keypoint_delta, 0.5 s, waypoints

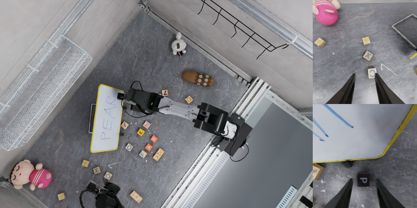R -116 1172 105, -50 86 10, 19 0 98, 51. L -254 1129 -291, -52 76 40, 61 0 80, 45. Camera 1210, 0 100 8, 100 0 0

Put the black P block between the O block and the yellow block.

R500519499508504500504504491 L500500500497500496503500504
